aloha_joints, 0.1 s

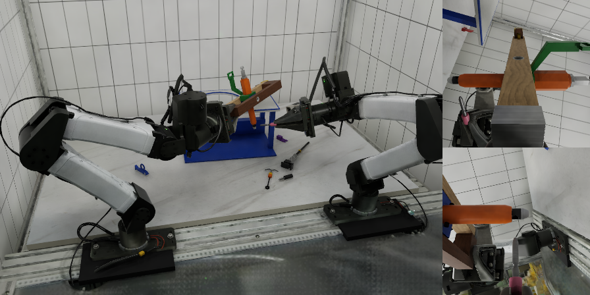R joints 13 44 26 -12 -65 72, 170 -111 208, 16 96 -21, -20 -18 -96, 8. L joints -77 49 24 24 -33 -105, 157 24 264, 71 -70 -1, 20 18 96, 24. Camera -759 259 685, 85 -19 -49, -22 -98 0
[-1.344, 0.847, 0.412, 0.424, -0.580, -1.840, 0.26, 0.220, 0.766, 0.452, -0.209, -1.132, 1.249, 0.08]

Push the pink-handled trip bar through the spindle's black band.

[-1.344, 0.847, 0.412, 0.424, -0.580, -1.840, 0.00, 0.226, 0.764, 0.452, -0.190, -1.100, 1.264, 0.00]
